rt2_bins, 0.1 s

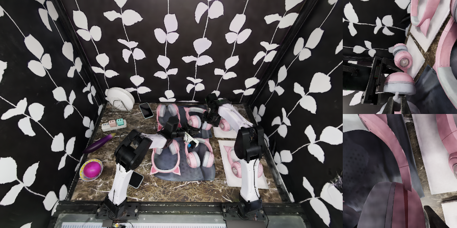R 474 -191 101, 24 1 -97, -31 -95 -9, 57. L 392 -106 138, 24 -95 -22, -23 16 -96, 10. Camera -109 58 897, 64 -1 -77, 0 -100 2

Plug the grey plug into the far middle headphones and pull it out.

0 128 128 128 128 128 128 208 128 128 128 128 128 128 255
